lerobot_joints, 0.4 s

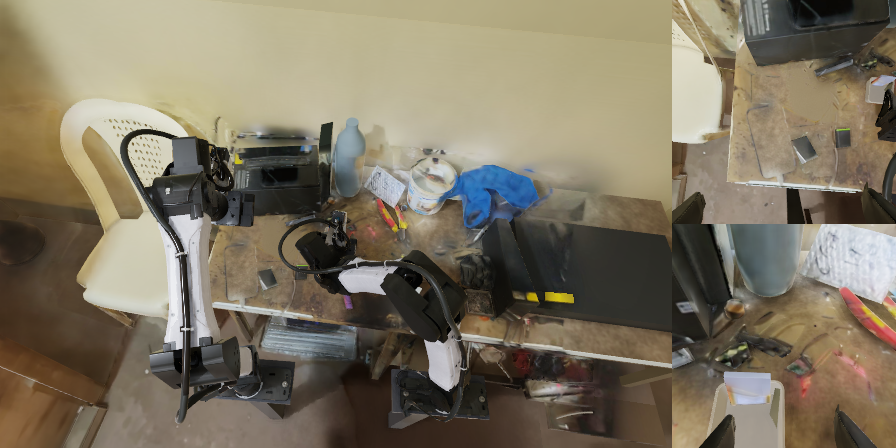R joints 51 114 61 5 51 36, 381 34 63, 87 -16 -47, -14 -99 6, 55. L joints 12 78 99 -83 6 10, 282 275 303, 48 0 -88, 1 -100 1, 92. Camera -150 32 970, 53 2 -85, 7 -100 2
{"right_j1.pos": 51.1, "right_j2.pos": 113.5, "right_j3.pos": 60.9, "right_j4.pos": 4.5, "right_j5.pos": 51.2, "right_j6.pos": 36.4, "right_grip.pos": 60, "left_j1.pos": 12.5, "left_j2.pos": 78.0, "left_j3.pos": 99.4, "left_j4.pos": -83.5, "left_j5.pos": 6.4, "left_j6.pos": 10.3, "left_grip.pos": 100}

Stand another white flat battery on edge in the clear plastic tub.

{"right_j1.pos": 46.0, "right_j2.pos": 100.9, "right_j3.pos": 61.9, "right_j4.pos": -21.6, "right_j5.pos": 35.5, "right_j6.pos": 52.5, "right_grip.pos": 61, "left_j1.pos": 12.5, "left_j2.pos": 78.0, "left_j3.pos": 99.4, "left_j4.pos": -83.5, "left_j5.pos": 6.4, "left_j6.pos": 10.3, "left_grip.pos": 100}
